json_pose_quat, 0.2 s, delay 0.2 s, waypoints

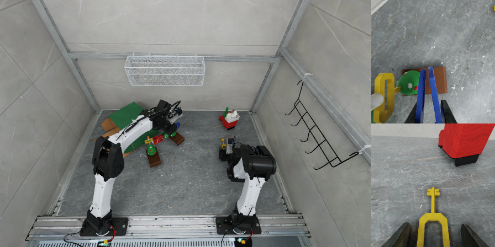R 414 -316 12, 92 5 -39, 6 -100 0, 62. L 460 3 140, 37 -41 -83, -73 -68 1, 25. Camera -124 -42 876, 65 -2 -76, -1 -100 2
{"right": {"position": [0.414, -0.316, 0.012], "rotation": [0.017, -0.833, -0.025, -0.552], "gripper": 0.062}, "left": {"position": [0.460, 0.003, 0.140], "rotation": [0.118, 0.878, -0.383, 0.264], "gripper": 0.025}}

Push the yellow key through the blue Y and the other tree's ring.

{"right": {"position": [0.409, -0.316, 0.003], "rotation": [0.021, -0.844, -0.034, -0.535], "gripper": 0.000}, "left": {"position": [0.460, 0.003, 0.139], "rotation": [0.119, 0.878, -0.382, 0.264], "gripper": 0.012}}
